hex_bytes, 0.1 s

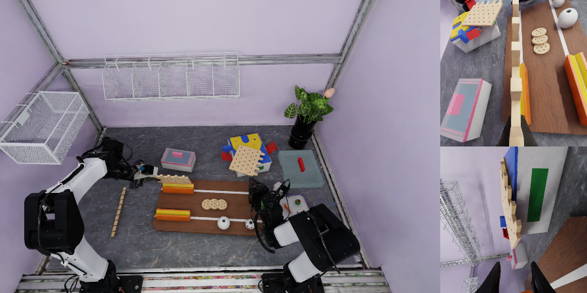R 121 789 463, -25 21 94, 7 98 -20, 33. L -245 741 455, 79 59 15, -5 32 -95, 6. Camera 881, -1 77 64, 100 1 0

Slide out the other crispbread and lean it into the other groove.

7FF810822800800800A1B800800800800800800FFF
